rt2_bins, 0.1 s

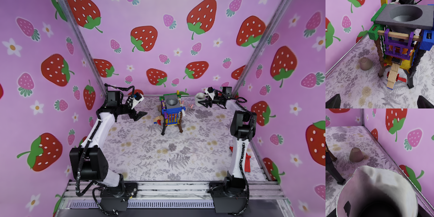R 574 -231 159, 41 87 -27, 91 -40 10, 70. L 396 186 268, 51 -71 -49, -85 -50 -15, 94. Camera -124 55 882, 64 0 -77, 0 -100 -1

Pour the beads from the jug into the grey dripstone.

0 127 137 142 117 124 128 176 128 128 128 128 128 128 0
